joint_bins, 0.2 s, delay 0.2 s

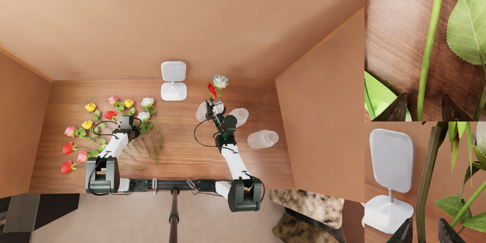R joints 3 87 44 32 -20 -11, 452 -180 241, 91 37 -16, 39 -92 10, 24. L joints 0 100 48 -28 -4 -33, 302 266 19, 16 10 -98, 56 -83 1, 33. Camera 149 -7 998, 24 -4 -97, 1 -100 4

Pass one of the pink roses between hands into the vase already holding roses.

126 122 124 126 126 128 72 128 128 128 129 128 128 0
